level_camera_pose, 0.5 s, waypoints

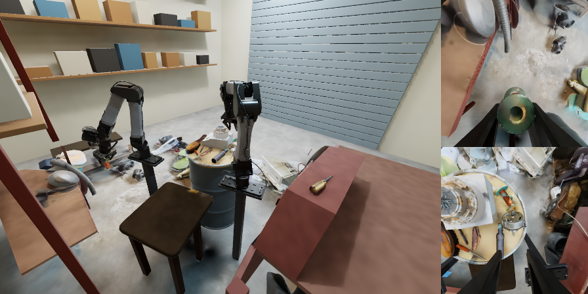R 74 411 953, 18 96 20, 87 -6 -48, 42. L -692 602 906, -36 91 18, 38 -3 92, 52. Camera 592, 0 49 87, 100 0 0
R518603488518596520587494452042 L327650476464591518538497592052

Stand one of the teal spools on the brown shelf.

R480608518515594530590499457043 L294664437453588499497500600012
